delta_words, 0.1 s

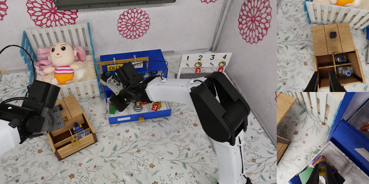R -96 665 532, -54 75 38, 58 0 81, 12. L -292 588 384, -24 81 54, 91 0 41, 21. Camera 745, 0 76 66, 100 0 0

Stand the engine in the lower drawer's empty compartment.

R right 3 down 9 near 5 tipright 1 close 12 L tipaway 0 open 1
